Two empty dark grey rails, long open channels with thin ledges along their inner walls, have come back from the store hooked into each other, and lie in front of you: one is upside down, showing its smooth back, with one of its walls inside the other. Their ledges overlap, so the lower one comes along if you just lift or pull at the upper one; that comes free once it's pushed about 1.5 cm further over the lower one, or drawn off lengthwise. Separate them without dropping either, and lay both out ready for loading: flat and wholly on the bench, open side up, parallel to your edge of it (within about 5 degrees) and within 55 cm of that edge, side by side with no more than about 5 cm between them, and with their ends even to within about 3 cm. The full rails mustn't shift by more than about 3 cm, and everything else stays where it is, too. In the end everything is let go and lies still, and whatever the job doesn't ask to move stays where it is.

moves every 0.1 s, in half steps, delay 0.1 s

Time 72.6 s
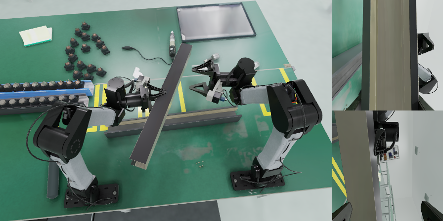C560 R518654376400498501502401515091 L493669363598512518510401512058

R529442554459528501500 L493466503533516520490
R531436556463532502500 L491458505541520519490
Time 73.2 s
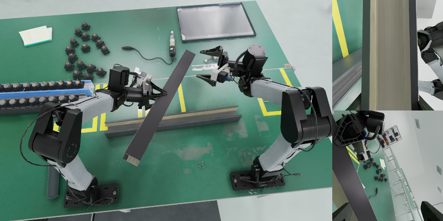C560 R526645387403503523509413548091 L492670363594534507533406505058

R537452547465534504500 L498470512548536516490
R539456545465534504500 L497486516545538520490
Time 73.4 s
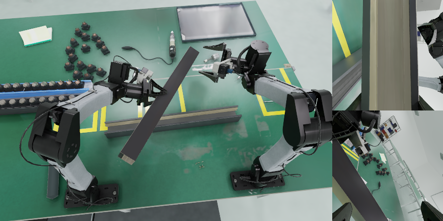C560 R528642390405505530513419557091 L492666364592540503540408496058

R540462541463534504500 L501500518545538522490
R542462538463534504500 L503504519547540522490
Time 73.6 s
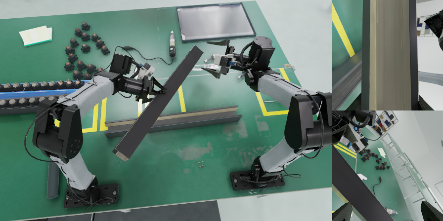C560 R532641393408509537519426565091 L491667365588548499547413487058

R543462534465536504500 L505502519547542522490
R546462530467536504500 L509500520545542522490
